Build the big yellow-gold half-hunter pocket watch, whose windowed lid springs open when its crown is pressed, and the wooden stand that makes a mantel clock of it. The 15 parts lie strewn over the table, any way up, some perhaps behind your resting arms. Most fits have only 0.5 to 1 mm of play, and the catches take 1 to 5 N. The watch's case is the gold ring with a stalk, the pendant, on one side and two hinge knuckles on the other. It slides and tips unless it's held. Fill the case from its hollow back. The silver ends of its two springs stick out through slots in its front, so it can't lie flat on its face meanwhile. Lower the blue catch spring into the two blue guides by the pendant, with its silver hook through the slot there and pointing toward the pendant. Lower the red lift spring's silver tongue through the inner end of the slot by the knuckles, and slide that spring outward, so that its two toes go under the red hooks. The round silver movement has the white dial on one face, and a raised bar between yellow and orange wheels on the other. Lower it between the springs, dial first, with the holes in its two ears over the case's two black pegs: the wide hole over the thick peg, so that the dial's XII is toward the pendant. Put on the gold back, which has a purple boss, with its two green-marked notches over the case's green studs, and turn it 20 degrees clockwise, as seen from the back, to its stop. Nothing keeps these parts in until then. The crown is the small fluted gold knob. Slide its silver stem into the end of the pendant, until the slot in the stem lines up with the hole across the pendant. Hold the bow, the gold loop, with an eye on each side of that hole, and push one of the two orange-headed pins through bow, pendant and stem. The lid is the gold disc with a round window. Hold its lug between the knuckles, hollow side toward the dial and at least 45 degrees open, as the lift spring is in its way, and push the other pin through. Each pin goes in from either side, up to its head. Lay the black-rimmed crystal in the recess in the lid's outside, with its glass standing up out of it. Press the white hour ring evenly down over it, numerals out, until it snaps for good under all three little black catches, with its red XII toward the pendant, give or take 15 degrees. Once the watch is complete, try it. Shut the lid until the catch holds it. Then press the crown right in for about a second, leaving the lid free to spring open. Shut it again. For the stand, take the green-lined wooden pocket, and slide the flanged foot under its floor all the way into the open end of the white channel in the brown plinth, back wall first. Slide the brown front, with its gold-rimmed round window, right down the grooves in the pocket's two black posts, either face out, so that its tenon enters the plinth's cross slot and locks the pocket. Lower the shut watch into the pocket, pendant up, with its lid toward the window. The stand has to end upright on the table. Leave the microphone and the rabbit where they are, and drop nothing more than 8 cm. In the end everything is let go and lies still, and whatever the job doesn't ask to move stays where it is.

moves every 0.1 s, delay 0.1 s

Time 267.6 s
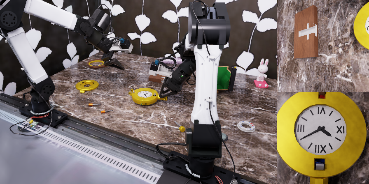C528 R522624471444581520526494596033 L487598498571568520466558426079

R510486476499520500500
R512488468497523500500
R512493475497519500500
R513494475497520500500
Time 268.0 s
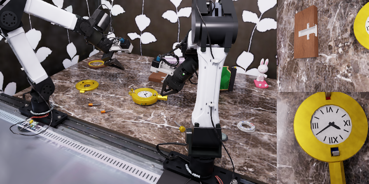C528 R524618462448581528540494592033 L487598498571568520466558426079

R513497472497522501500
R510501475496518501500
R511499474497519500500
R513500472497521500500
